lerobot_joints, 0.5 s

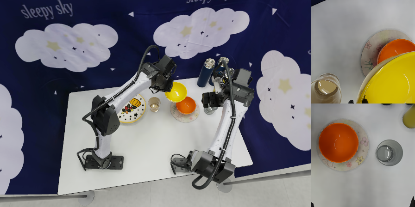R joints -24 72 84 -79 -14 -30, 255 -296 264, 45 8 -89, 16 -99 -1, 91. L joints -41 114 111 -63 2 -24, 356 -82 194, 30 -29 -91, -33 -93 19, 6. Camera -135 -46 937, 47 2 -88, 4 -100 0
{"right_j1.pos": -23.6, "right_j2.pos": 72.2, "right_j3.pos": 83.9, "right_j4.pos": -78.6, "right_j5.pos": -14.2, "right_j6.pos": -29.7, "right_grip.pos": 99, "left_j1.pos": -40.8, "left_j2.pos": 113.8, "left_j3.pos": 111.3, "left_j4.pos": -63.2, "left_j5.pos": 1.6, "left_j6.pos": -23.8, "left_grip.pos": 7}

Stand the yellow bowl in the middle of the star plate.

{"right_j1.pos": -23.6, "right_j2.pos": 72.2, "right_j3.pos": 83.9, "right_j4.pos": -78.6, "right_j5.pos": -14.2, "right_j6.pos": -29.7, "right_grip.pos": 100, "left_j1.pos": -29.5, "left_j2.pos": 102.4, "left_j3.pos": 94.4, "left_j4.pos": -59.8, "left_j5.pos": 7.9, "left_j6.pos": -13.3, "left_grip.pos": 0}
